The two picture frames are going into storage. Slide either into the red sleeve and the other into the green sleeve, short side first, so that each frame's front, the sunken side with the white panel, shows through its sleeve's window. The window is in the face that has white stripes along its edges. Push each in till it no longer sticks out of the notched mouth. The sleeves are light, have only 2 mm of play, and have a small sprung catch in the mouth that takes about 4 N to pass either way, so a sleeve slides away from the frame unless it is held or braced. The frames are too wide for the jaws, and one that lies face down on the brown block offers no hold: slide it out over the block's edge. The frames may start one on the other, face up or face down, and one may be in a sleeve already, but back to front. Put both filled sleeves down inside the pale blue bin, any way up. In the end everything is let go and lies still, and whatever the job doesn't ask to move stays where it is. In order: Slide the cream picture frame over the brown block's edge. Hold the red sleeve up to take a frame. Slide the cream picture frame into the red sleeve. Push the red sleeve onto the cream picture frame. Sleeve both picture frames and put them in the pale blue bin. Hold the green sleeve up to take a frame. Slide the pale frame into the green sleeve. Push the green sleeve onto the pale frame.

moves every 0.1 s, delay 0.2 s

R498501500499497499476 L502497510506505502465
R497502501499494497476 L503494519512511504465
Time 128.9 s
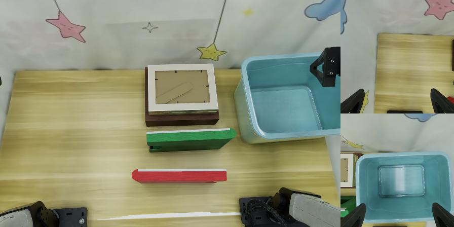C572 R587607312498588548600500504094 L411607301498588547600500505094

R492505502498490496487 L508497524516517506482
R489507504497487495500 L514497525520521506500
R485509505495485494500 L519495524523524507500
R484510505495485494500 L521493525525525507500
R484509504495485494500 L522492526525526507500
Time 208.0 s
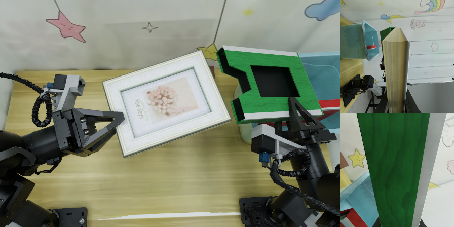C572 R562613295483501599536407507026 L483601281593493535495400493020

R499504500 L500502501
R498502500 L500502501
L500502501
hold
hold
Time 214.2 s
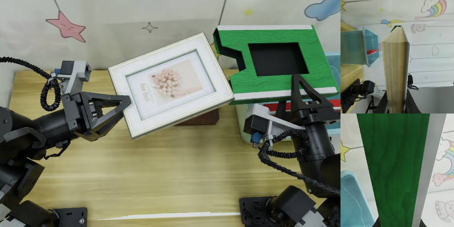C572 R559600301486499599509400501026 L486602289593494536495400495020

R496489499500498485490 L500500500498500498490
R496491499500498488490
R497494499500499491490 L499498500
R498495499499499493490 L499496500
R498495499499499494490 L500495500
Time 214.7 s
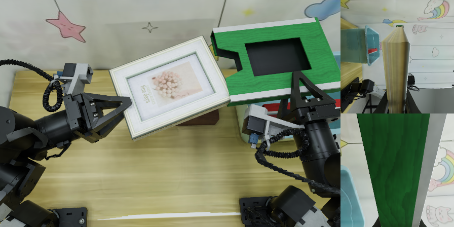C572 R558598302485500599500400500026 L486603289593495536495400499020

R498495499499499494490 L500495500
R498496499499499495490 L499495500
R498498499499499495490 L499496500
R498501499498499497490 L500497500
R499503499498499497490 L500498500
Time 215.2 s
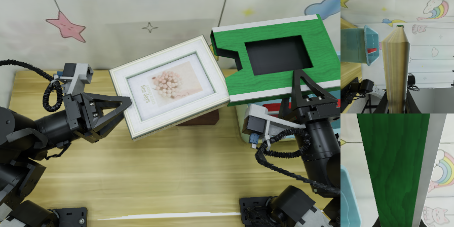C572 R558596301485500599497400499026 L486602289593494536494400498020

R499504500 L499498501
R500504500 L499498501
R500504500 L499498501
R501504500 L499498501
R501504500 L499498501
R500504500 L499498501
R500504500 L499498501
R501504500 L499498501
R500504500 L499498501
R500503500 L499498501
R500503500 L499498501
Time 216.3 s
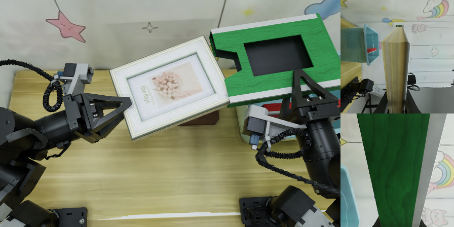C572 R558596301484501599496400500026 L486602289593494536494400498020

R500503500 L500497501
R500502500 L500497500
R500502500 L500497501
R500502500 L499497501
R500502500 L499497501
L500497501
R499500502500499498490 L500498500
R497498503501498497490 L500498501500500500490
R495497504501497496490 L499498501
R494497505500496496490 L500498501499500499490
R492497506500495497490 L500497500
R492497506500494497490 L500497500
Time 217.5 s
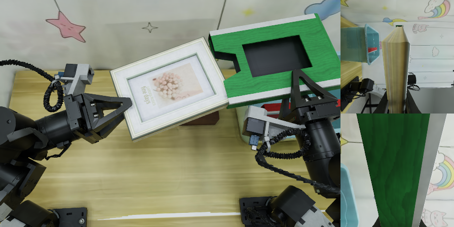C572 R557596301482501598493400500026 L486603289593494535494400499020

R490498504500494498490 L500497500
R489499503500493499490 L501498499
R486500502500492499490 L501497498
R484500501500490499490 L502497497500501499490
R480501499499489499490 L502496497501502499490
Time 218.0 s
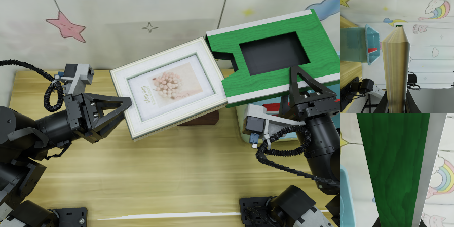C572 R557596303480502598491400500026 L486603289593495536494400500020

R478502498499488499490 L502496496502502500490
R478502498499488499490 L502496496502502500490
R480503498499489499490 L503496496502502500490
R477504497499487499490 L503496495502503500490
R477504496499487499490 L503496495502503500490
